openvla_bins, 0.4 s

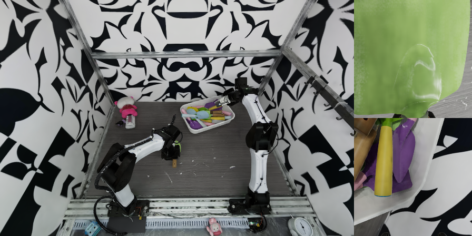R 320 -132 1012, -23 -1 97, -44 -89 -12, 43. L -11 234 870, 29 61 74, 96 -20 -21, 22. Camera 884, 0 -63 -78

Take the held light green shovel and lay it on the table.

128 128 129 128 129 128 116 128 128 128 127 128 128 0
